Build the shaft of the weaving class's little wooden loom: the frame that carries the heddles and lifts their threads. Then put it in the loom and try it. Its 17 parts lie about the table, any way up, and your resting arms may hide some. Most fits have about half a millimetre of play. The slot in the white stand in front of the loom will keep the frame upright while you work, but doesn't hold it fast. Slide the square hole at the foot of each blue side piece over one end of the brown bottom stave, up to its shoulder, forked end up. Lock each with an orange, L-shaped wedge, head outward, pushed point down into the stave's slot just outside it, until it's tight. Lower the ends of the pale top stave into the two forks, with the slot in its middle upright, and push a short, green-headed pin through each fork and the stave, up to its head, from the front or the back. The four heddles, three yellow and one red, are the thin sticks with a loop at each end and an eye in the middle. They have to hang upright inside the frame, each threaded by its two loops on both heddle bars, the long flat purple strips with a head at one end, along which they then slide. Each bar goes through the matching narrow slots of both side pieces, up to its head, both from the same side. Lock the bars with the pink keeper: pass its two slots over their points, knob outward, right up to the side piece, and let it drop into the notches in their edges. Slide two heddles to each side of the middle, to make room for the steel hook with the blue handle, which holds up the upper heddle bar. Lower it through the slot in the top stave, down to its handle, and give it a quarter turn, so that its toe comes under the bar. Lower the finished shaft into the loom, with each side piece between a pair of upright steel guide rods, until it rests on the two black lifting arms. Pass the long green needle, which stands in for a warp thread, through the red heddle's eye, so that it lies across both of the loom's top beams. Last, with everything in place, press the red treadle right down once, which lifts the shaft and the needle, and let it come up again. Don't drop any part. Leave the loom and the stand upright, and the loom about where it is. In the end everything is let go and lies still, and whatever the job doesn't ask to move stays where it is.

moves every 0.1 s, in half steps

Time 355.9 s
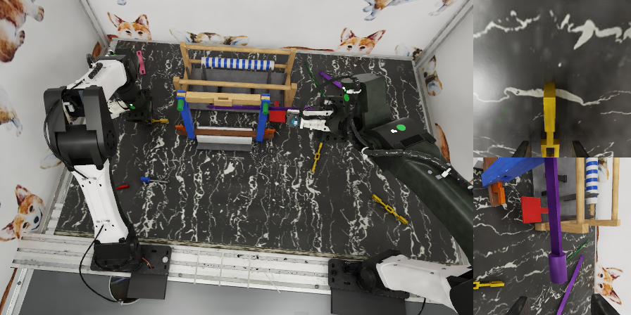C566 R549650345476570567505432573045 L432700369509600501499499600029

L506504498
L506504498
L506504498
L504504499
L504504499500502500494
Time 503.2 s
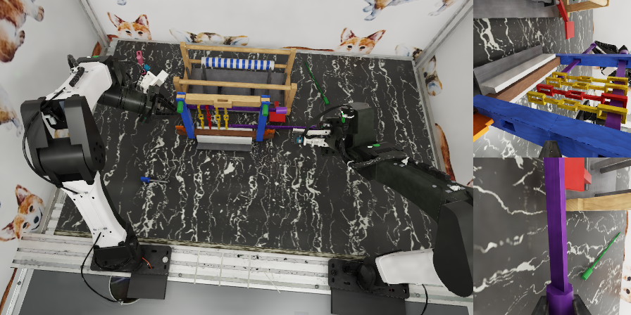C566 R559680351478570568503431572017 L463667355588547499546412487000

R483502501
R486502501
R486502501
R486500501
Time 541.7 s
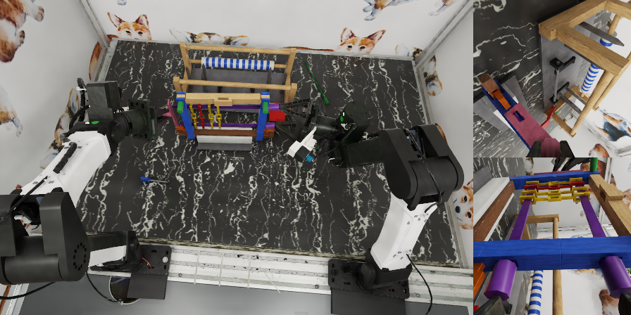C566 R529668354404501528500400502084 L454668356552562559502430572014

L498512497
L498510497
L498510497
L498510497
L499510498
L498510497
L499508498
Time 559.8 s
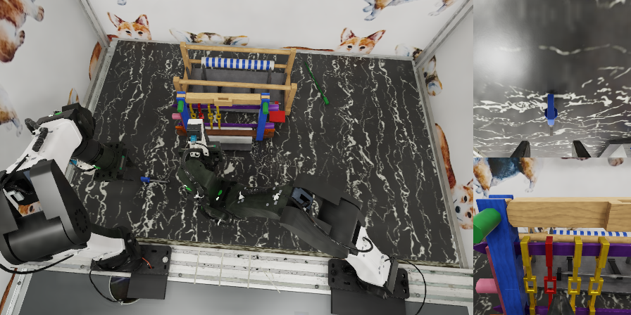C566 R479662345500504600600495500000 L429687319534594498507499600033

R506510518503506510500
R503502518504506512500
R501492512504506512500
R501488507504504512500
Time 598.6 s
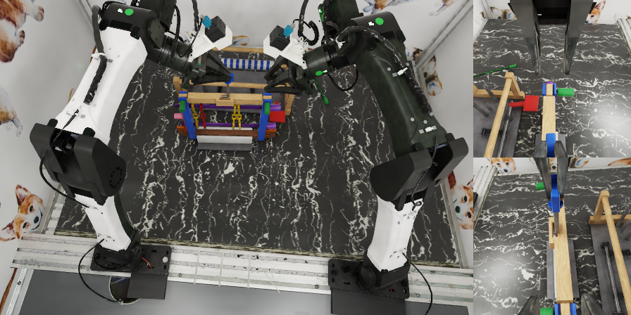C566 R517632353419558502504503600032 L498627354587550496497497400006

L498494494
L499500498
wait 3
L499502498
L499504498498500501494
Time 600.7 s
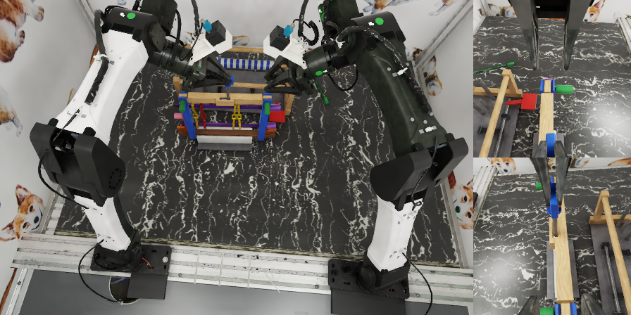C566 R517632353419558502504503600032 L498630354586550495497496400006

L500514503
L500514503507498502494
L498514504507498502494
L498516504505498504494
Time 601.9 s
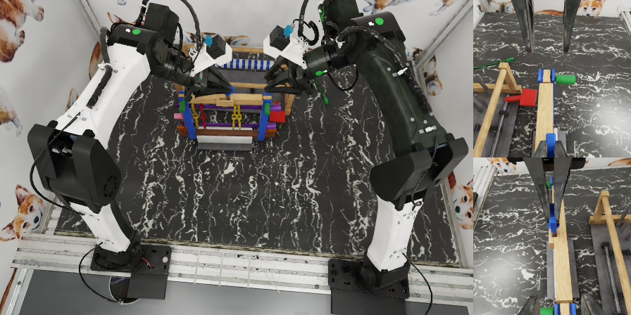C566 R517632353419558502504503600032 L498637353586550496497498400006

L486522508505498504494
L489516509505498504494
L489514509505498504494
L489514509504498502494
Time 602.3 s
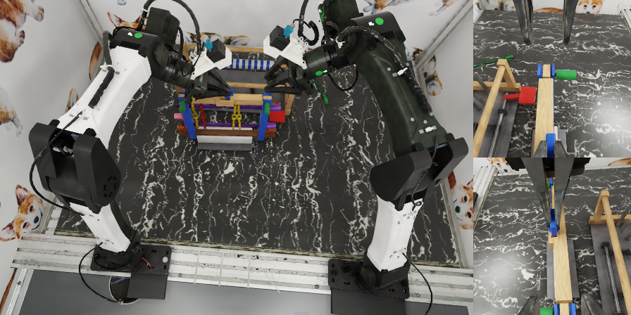C566 R517632353419558502504503600032 L498639353586550496497498400006

L488514507
L488516507
L488516507
L488518504
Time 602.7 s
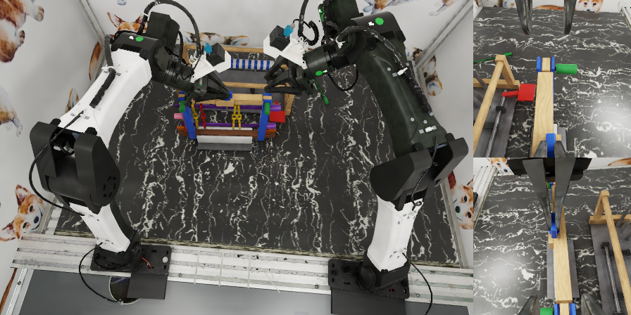C566 R517632353419558502504503600032 L497642353586550496497497400006

L488516504
L494512502501498502494
L498512501497498502494
L498512501
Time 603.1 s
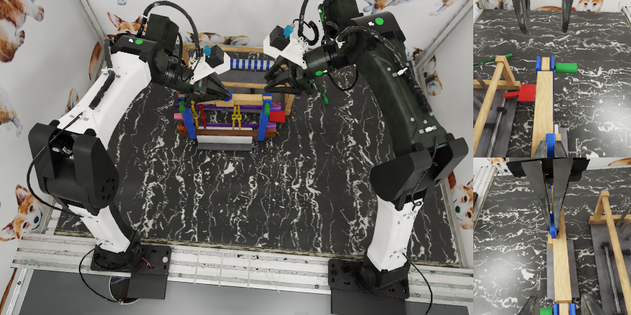C566 R517632353419558502504503600032 L497642353587550497497499400006

L497512502
L497508502
L497504502498498501494
L497504502
L495504504
L497504502
L497504502
L497504502
L497504502
L497504502
L497504502
L497504502
L498504501
L498504501
L498504501
L497504502
L497504502
L497504502
L498504501
L498504501
L498504501
L498504501
L498504501
L498504501
L498504501
L498504501
L498504501
L498504501
hold
L498504501
L498504501500500500530
L498504501500500500530
L500504500500500500522
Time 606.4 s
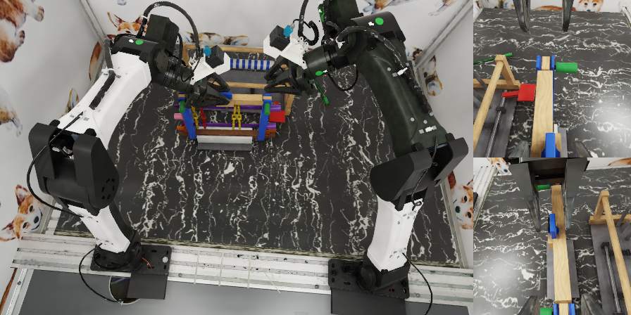C566 R517632353419558502504503600032 L497643352587550497497498400035

hold
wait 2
L498500507
L494500512
R499504498 L486498508
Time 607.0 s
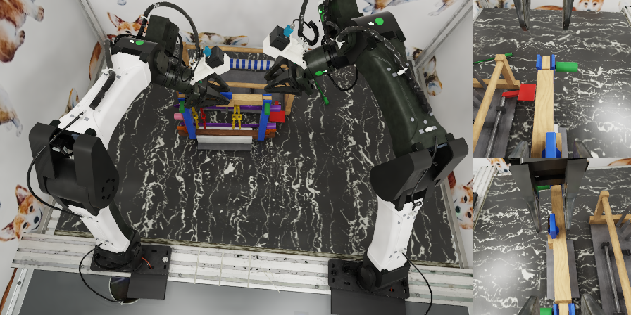C566 R517633353419558502504503600032 L497643353587550497497498400035

R495506496499500496500 L476494506498502501500
R480506500500502497500 L465484504
R466504501503504498500 L458476502
R450506504 L443478489491490507500
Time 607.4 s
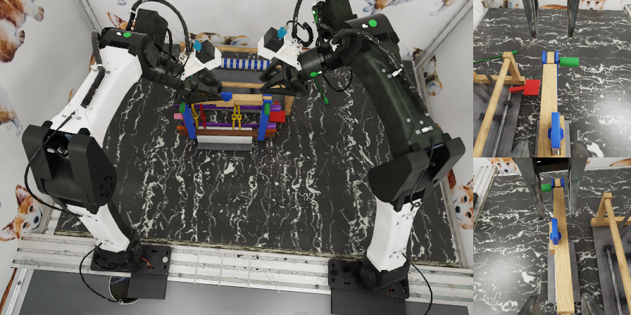C566 R513634352419558501504504600032 L491639354586551499499500400035

R441508503 L432482474484480515500
R455498504504506499500 L446486473484480515500
R465500504506504501500 L443476466488472517500
R472504506504502502500 L437474465488464520500
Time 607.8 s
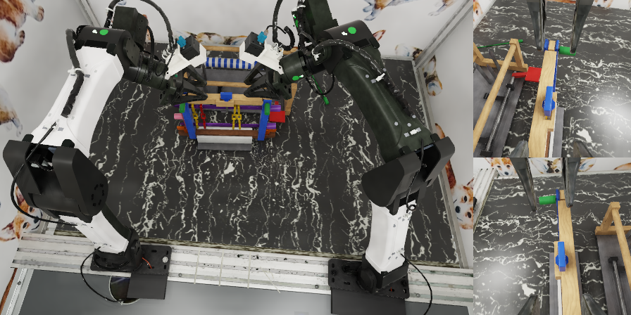C566 R505635351419558501503503600032 L483635350583555506510496401035

R485502507 L427480468486456521500
R489498506 L425478475490450520500
R496500505 L427494478489448519500
R499502506 L427508484486448518500
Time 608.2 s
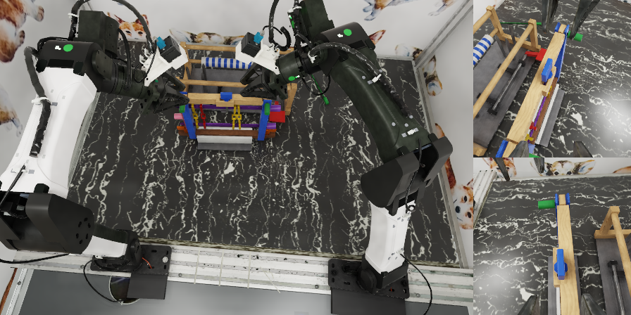C566 R503635352418557501503502600032 L472631344575562522532494406035

R501502504 L424524496489446519500
L419534507489446519500
L418550515491446517500
L416554522493448518500
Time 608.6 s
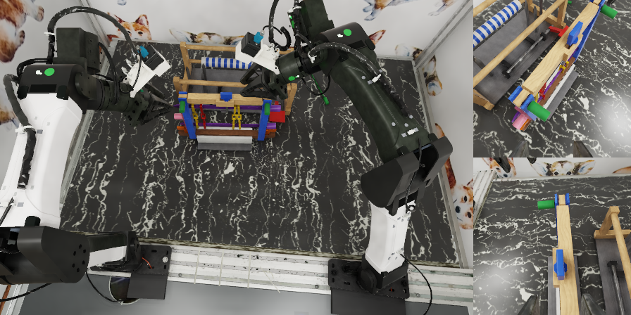C566 R503635352418557501503502600032 L461636342563569535556491417035

L434546523497460515500
L440540524498466514500
L447534523501472514500
L448534520501474514500
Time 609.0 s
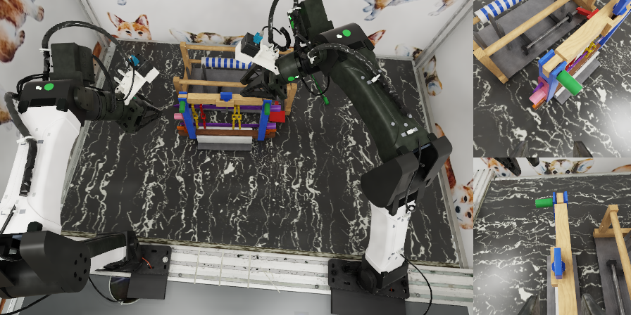C566 R503635352418558502504502600032 L453643343554573542569491428035

R500496500 L454530518500478513500
R502496499 L459522516501482512500
R500496497 L467520513502484509500
R500496497 L473518508503488508500
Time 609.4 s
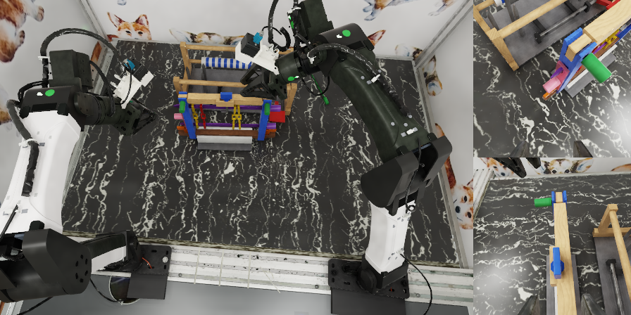C566 R504636352419558502504502600032 L449648344548576544574492433035

R500494497 L478516507502490506500
R500492497 L478514507502490506500
R500492497 L481512508502490506500
R500492497 L479514506501492504500
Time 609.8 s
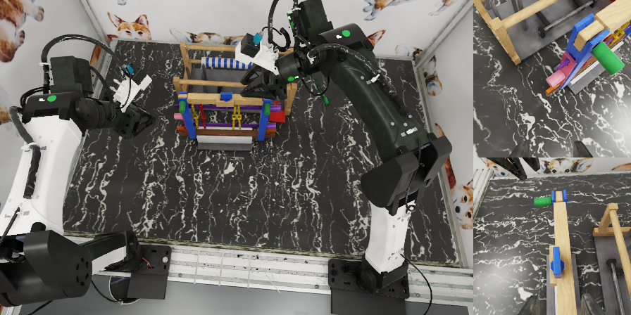C566 R504636352419558502504502600032 L447650344546576545576492436035

R500492497 L482508506502492506500
R500492497 L483504508502494506500
R500492497 L488502507502496506500
R500492497 L489500509504496505500
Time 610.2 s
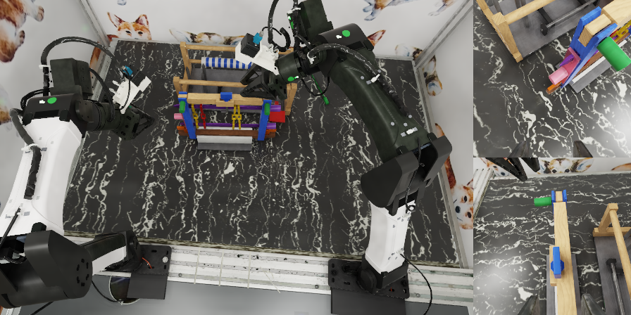C566 R504636352419558502504502600032 L447651343546576546577492437035

R500492497 L489500509504496505500
R500492497 L489500509504496505500
R500492497 L491500507502498506500
R500494497 L489500506502498506500
R500494497 L489500506502498506500
R500494497 L489500506
R500494497 L489500506
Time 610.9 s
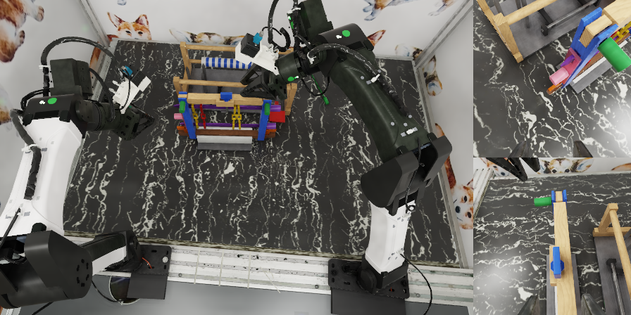C566 R504636352419558502504502600032 L447651344545576546577492437035

R500494497 L489500506
R500494497 L491500507
R500494497 L492498506
R500494497 L495498506
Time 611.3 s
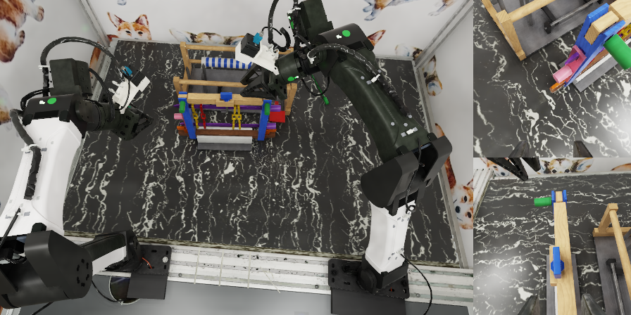C566 R504636352419558502504502600032 L446652344544577546578493438035

R499494498 L496496505
L498496504
L498496504
L499496506
L499496506
L498496504
L498496504
L499496506
L499496506
L499496506
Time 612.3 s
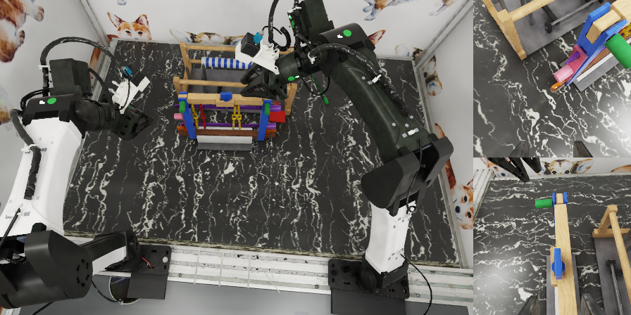C566 R504635352418558502504501600032 L445652344543577546578494438035

L499496506
L499496506
L498496504
L499496506
L498496504
L498496504
L498496504
L498496504
L500498503
L500496503
R500504500 L500498503
R491508502501500502500 L500498503
R484512505 L500496503
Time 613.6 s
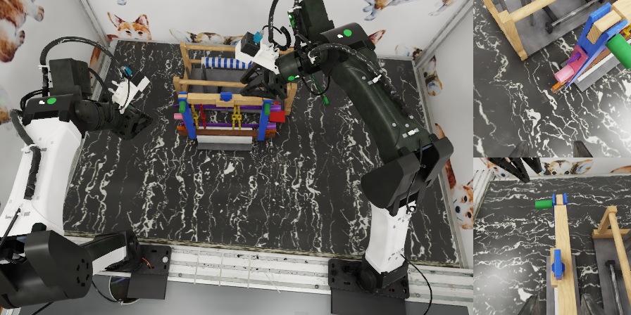C566 R503635352418558503504501600032 L445652344543577547578494438035

R475526507 L500498503
R472536509 L500498503
R476540511
R477536513 L500498503
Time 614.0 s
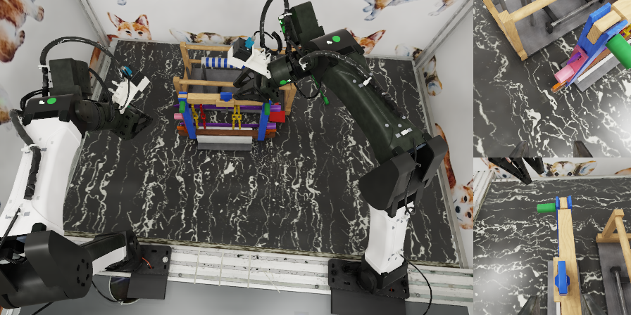C566 R499637351418557501503501600032 L445652344543577547578494438035

R478532514 L500498503
R480532513
R481534512
R487532513
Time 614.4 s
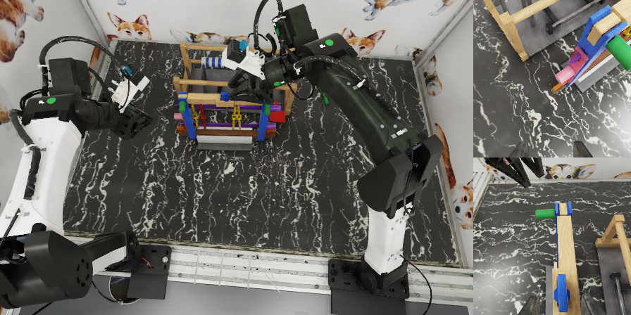C566 R496638352417556502502500600032 L445651344543577547578495438035

R487532510
R486530508
R484532505498500497500
R486532505
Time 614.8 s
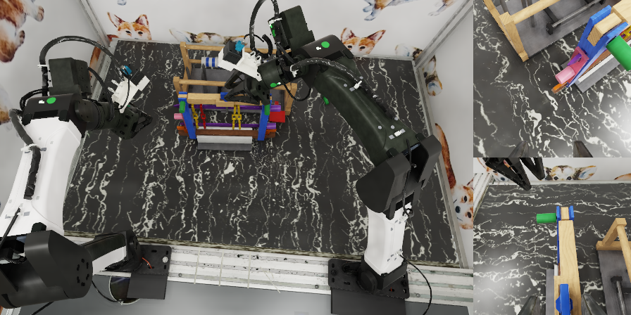C566 R494638351417556502502499600032 L445651344543577547578495438035

R493532508
R497532512498502497494
R498532514498502497494
R498532514
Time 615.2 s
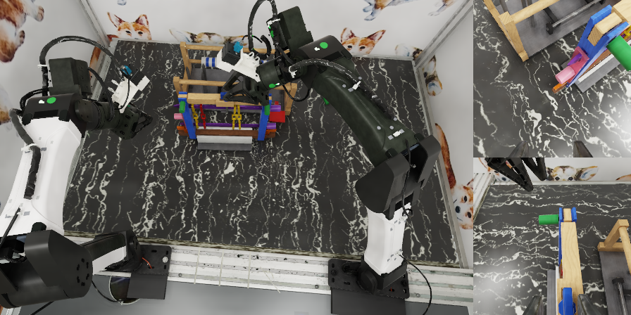C566 R494638351417556502502499600027 L445651344543577547578495438035

R500532513
R500532513
R498532514
R498532514498502497494
R498532514498502497494
R500530513
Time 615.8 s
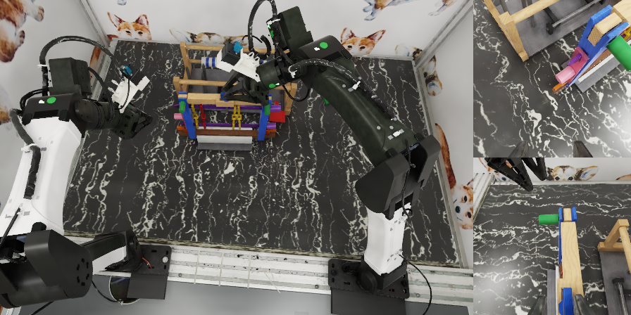C566 R494638351417556502502499600021 L445651344543577547578495438035

R500530513
R500532513
R498530514
R500530513498502497494
R500530513498502497494
R500532513
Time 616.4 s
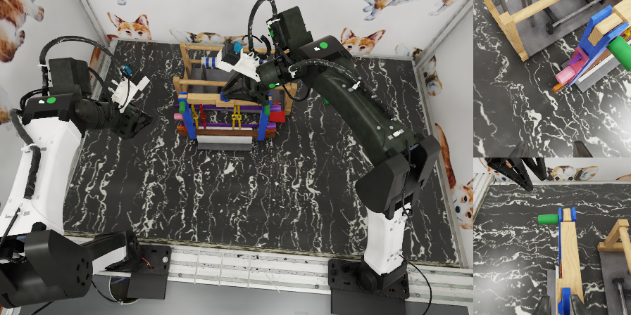C566 R494638351417556502502499600015 L445651344543577547578495438035

R500530513
R500532513
R500532513
R500530513498502497484
R500532513498502497484
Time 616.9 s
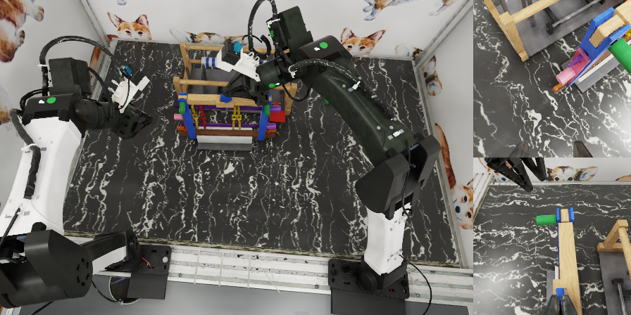C566 R493638351417556502502499600002 L445651344543577547578495438035

R499532511
R499532511
R499532511
R500532513
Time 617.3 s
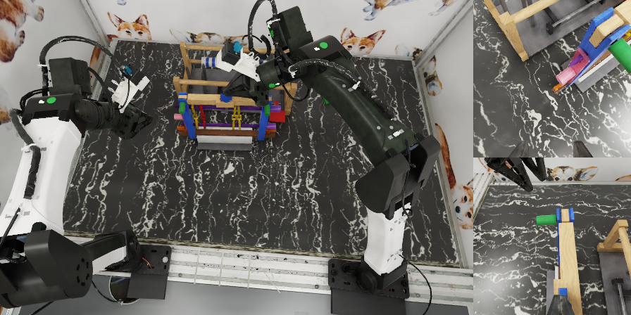C566 R493638351417556502502499600000 L445651344543577547578495438035

R500532513
R500530510
R500530510496502495500
R502532509496502495500
R502530509496502495500
R502530509496502495500
R502530509496502495500
R502530509496502495500
R502530509496502495500
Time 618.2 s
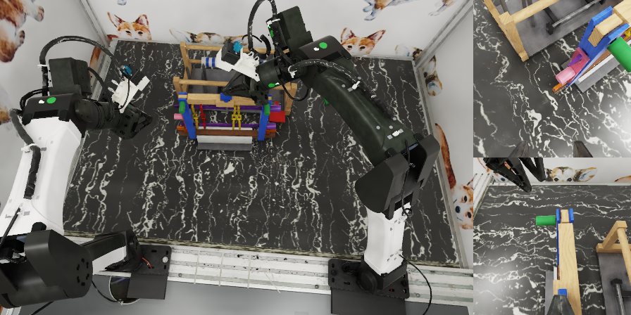C566 R493638351417555502502498600000 L445651344543577547578495438035

R502530509496502495500
R502530506496502495500
R504530505494502495500
R504530502492502493500
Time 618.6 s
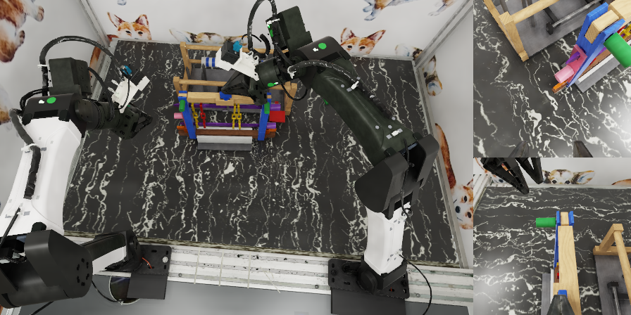C566 R493638352416554503502496600000 L445651344543577547578495438035

R506530501492502493500
R506530501492502493500
R506530501492502493500
R506530501492502493500
R506530501492502493500
R506530498492502493500
R503512500496502498500
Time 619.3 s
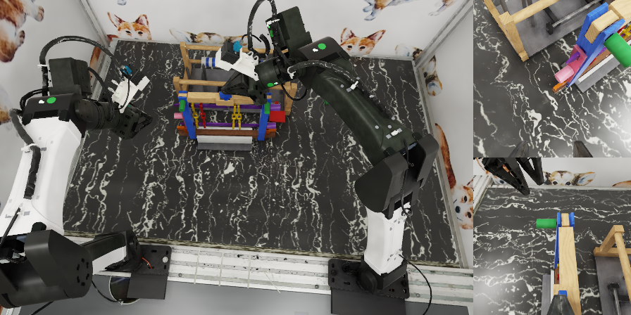C566 R492638352416553503501496600000 L445651344543577547578495438035

R500494500501500502500
R502496499500500500514
R502498499500502497514
R503498500500502497511
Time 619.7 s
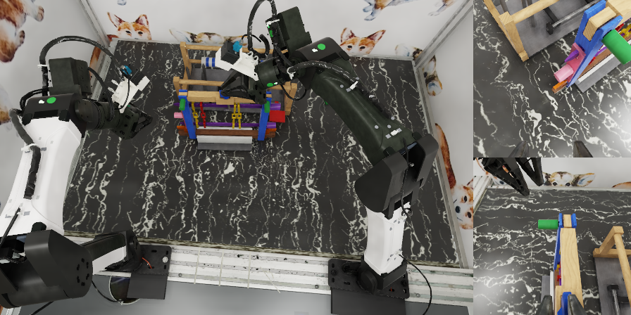C566 R492638352415553503501496600013 L445651344543577547578495438035

R503496500
R504496499
R504496499
R502500499500502497514
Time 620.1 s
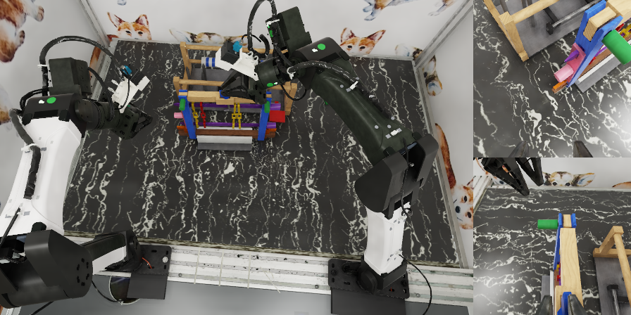C566 R492638352415553503501496600016 L445651344543577547578495438035

R503502500500502497514
R503502500500502497508
hold
hold
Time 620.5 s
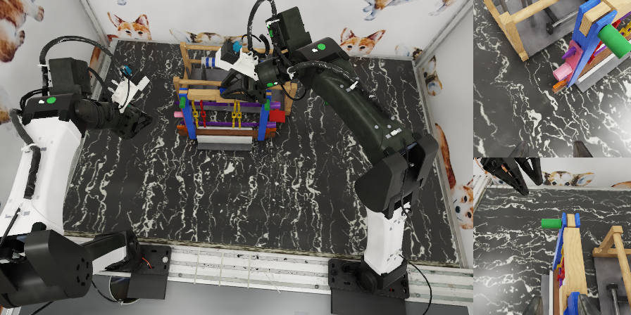C566 R492638353416554504501496600027 L445651344543577547578495438035

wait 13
R500492497
R498482497502498503500
R499480498
R499478498
R498470497504498505500
R495464496506496508500
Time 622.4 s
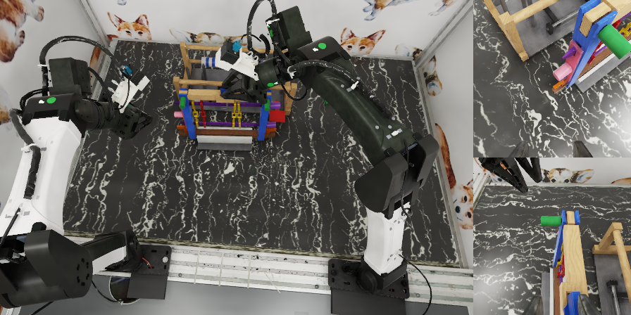C566 R493639352417555504502496600027 L445651344543577547578495438035

R492458496507496509495
R490448497510494513494
R489444499511494514500
R489438499512494516500
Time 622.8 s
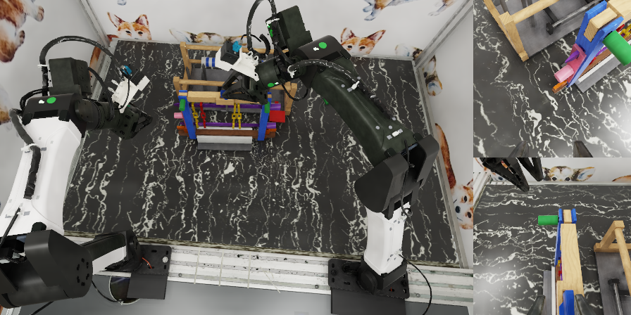C566 R493638352417556504502497600022 L445651344543577547578495438035

R486432498515492519500
R483426498518492519500
R484428499518492519500
R484430499516492521500
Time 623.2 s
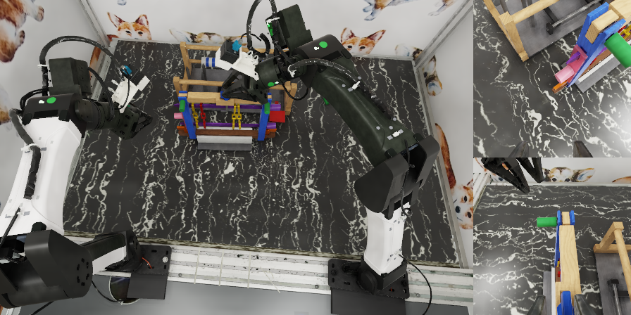C566 R493638352417556504502497600022 L445651344543577547578495438035

R486434498516492521518
R486434498516492521518
R486434498516492521510
R486434498515492519500
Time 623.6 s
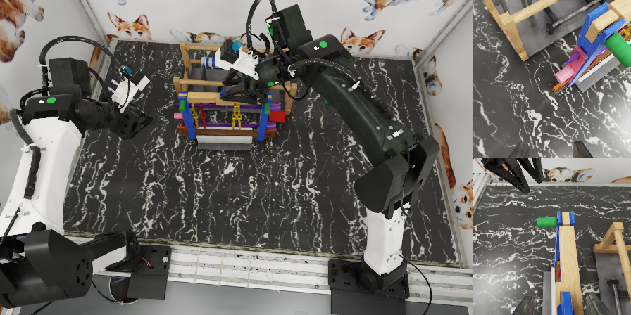C566 R493637352417556504502497600039 L445651344543577547578495438035

R486434498515492519500
R486436498515492519500
R488440497513492517500
R488442497513492517500
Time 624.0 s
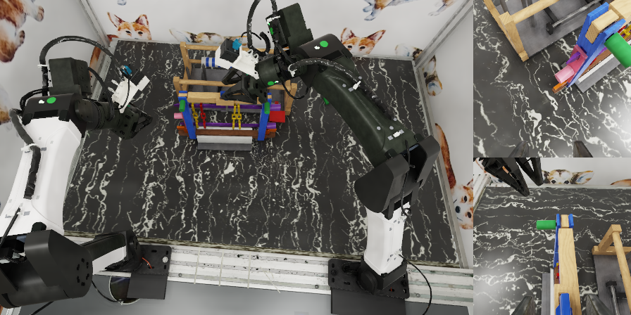C566 R493637352417555504502496600039 L445651344543577547578495438035

R488442497513492517500
R488442497513492517500
R488442497513492517500
R488442497513492517500
R489448499512492516500
R493460498509494511500
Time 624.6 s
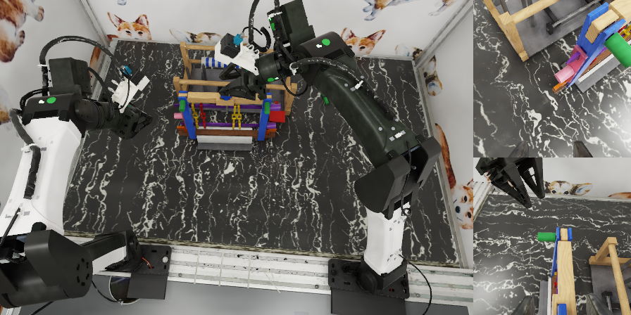C566 R491632352414550504500492600039 L445651344543577547578495438035

R498476497505498506500
R500488497
R502494499
R502496496
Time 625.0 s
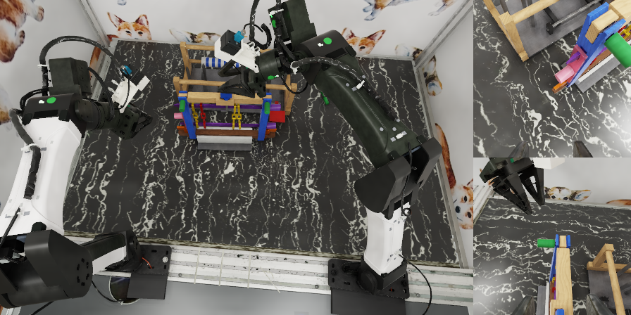C566 R491630352413549504499490600039 L445651344543577547578495438035

R502496496
R502496496
R502496496
R502498496
R502496496
R502496496
R502496496
R502496496
R502498496
R502498496
R502498496
R502498496
R502498496
R502496496
